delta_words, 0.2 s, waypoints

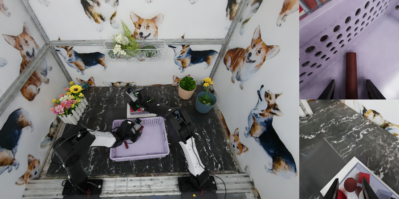R -127 790 626, -60 61 51, 64 -1 77, 36. L -81 872 444, 45 70 55, 78 0 -63, 48. Camera 889, 0 77 64, 100 0 0

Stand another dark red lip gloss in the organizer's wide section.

R right 1 tipaway 0 open 1 L down 1 near 1 tipaway 0 close 41
